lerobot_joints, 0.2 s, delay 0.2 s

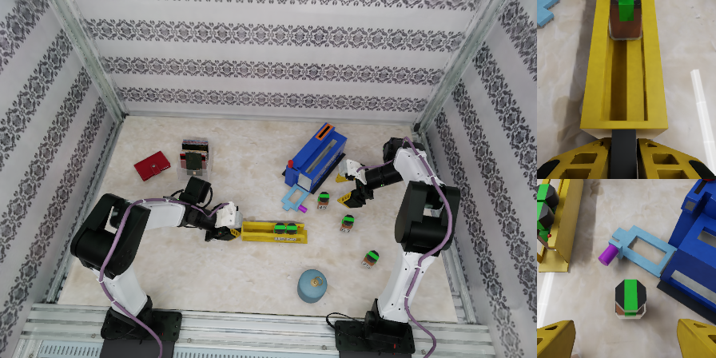R joints -7 120 92 -71 -49 -102, 382 -225 111, 0 76 -65, 100 1 1, 62. L joints -21 103 45 -8 46 61, 273 79 30, 1 -76 -65, -100 0 -2, 12. Camera -121 -27 954, 53 2 -85, 5 -100 1
{"right_j1.pos": -7.3, "right_j2.pos": 120.3, "right_j3.pos": 92.4, "right_j4.pos": -70.8, "right_j5.pos": -49.5, "right_j6.pos": -102.1, "right_grip.pos": 66, "left_j1.pos": -20.6, "left_j2.pos": 102.6, "left_j3.pos": 44.6, "left_j4.pos": -8.5, "left_j5.pos": 45.8, "left_j6.pos": 60.6, "left_grip.pos": 13}

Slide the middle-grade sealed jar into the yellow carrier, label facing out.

{"right_j1.pos": -5.4, "right_j2.pos": 121.7, "right_j3.pos": 89.1, "right_j4.pos": -63.4, "right_j5.pos": -49.8, "right_j6.pos": -98.2, "right_grip.pos": 67, "left_j1.pos": -20.6, "left_j2.pos": 102.6, "left_j3.pos": 44.6, "left_j4.pos": -8.5, "left_j5.pos": 45.8, "left_j6.pos": 60.6, "left_grip.pos": 0}
